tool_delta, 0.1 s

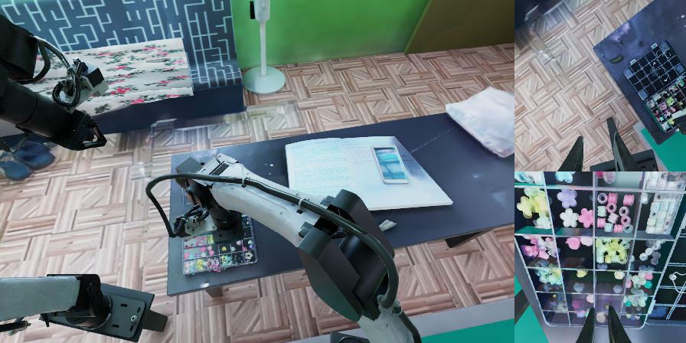R -63 631 232, 4 100 -2, -18 3 98, 10. L -320 410 344, 18 92 35, 90 -1 -44, 26. Camera 674, 0 84 55, 100 0 0

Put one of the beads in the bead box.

R501508498498502503490 L500500500500500500501
